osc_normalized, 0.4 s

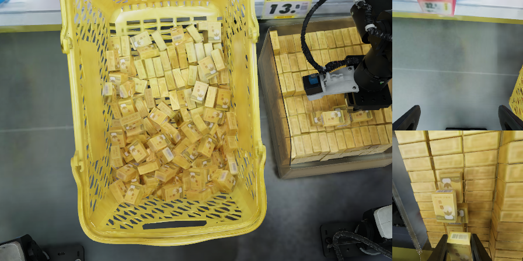R 254 -307 154, -12 5 -99, 99 -3 -12, 29. L 276 395 294, 45 0 -89, 2 -100 0, 94. Camera -19 18 985, 28 -2 -96, -8 -100 0

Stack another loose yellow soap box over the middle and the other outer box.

[-0.038, 0.023, -0.105, -0.003, 0.042, -0.068, 0.46, 0.000, 0.000, 0.000, 0.000, 0.000, 0.000, -1.00]
